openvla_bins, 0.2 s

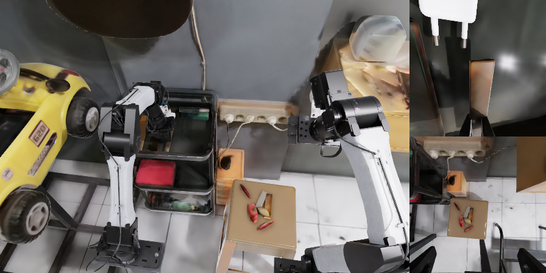R 276 -2 749, 8 15 99, 99 6 -9, 95. L -144 11 1118, 24 65 72, 97 -11 -22, 12. Camera 920, -3 -61 -79

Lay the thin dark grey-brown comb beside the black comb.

128 128 128 128 128 128 255 128 130 130 128 128 128 0
